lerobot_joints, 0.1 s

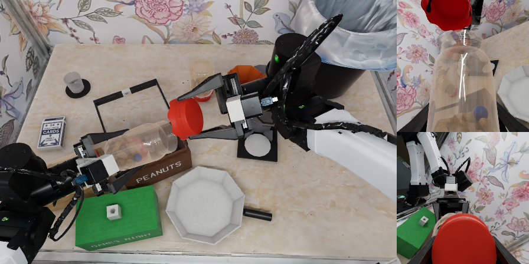R joints 28 97 70 25 -83 -40, 265 27 316, -36 93 0, 73 28 62, 65. L joints -5 48 22 15 52 44, 246 149 225, 54 -84 -11, -72 -38 -59, 71. Camera 3 -1 710, 51 3 -86, 3 -100 -2
{"right_j1.pos": 28.0, "right_j2.pos": 97.0, "right_j3.pos": 69.7, "right_j4.pos": 24.7, "right_j5.pos": -82.8, "right_j6.pos": -40.5, "right_grip.pos": 68, "left_j1.pos": -5.1, "left_j2.pos": 48.1, "left_j3.pos": 22.0, "left_j4.pos": 15.0, "left_j5.pos": 52.3, "left_j6.pos": 44.1, "left_grip.pos": 75}

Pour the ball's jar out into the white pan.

{"right_j1.pos": 23.4, "right_j2.pos": 94.2, "right_j3.pos": 68.6, "right_j4.pos": 14.6, "right_j5.pos": -81.6, "right_j6.pos": -44.8, "right_grip.pos": 57, "left_j1.pos": -11.5, "left_j2.pos": 41.5, "left_j3.pos": 22.9, "left_j4.pos": 6.9, "left_j5.pos": 41.1, "left_j6.pos": 37.6, "left_grip.pos": 31}
